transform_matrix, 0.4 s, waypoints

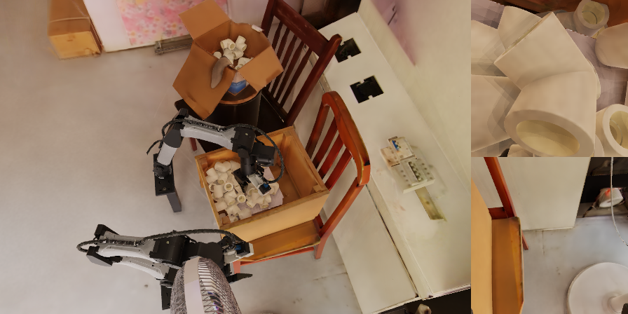R 269 -280 308, 85 -3 -53, -4 -100 0, 93. L 343 17 170, 1 -32 -95, -90 -41 13, 48. Camera 194 -527 1348, 9 50 -86, 99 -17 0
right matrix: 0.533 -0.037 0.845 0.269 -0.017 -0.999 -0.033 -0.280 0.846 0.003 -0.533 0.308; gripper: 0.093
left matrix: 0.431 -0.902 0.008 0.343 -0.853 -0.410 -0.322 0.017 0.294 0.132 -0.947 0.170; gripper: 0.048

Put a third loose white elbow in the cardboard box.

right matrix: 0.532 -0.037 0.846 0.269 -0.017 -0.999 -0.033 -0.280 0.846 0.003 -0.533 0.308
left matrix: 0.650 -0.694 0.310 0.328 -0.634 -0.720 -0.282 0.097 0.419 -0.013 -0.908 0.299; gripper: 0.043
